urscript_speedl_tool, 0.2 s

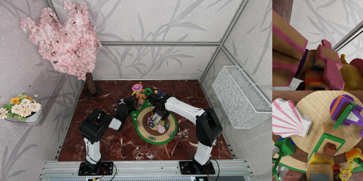R 176 798 431, 14 98 17, -77 0 64, 31. L 0 730 552, 46 -1 89, -41 -89 20, 31. Camera 882, 0 77 64, 100 0 0

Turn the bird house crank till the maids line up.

speedl(in_tool([0.047, -0.033, -0.011, -0.05, 0.01, 0.00]), a=5) # right
rq_move(255) # right
speedl(in_tool([0.000, 0.000, 0.000, 0.00, 0.00, 0.00]), a=5) # left
rq_move(254) # left
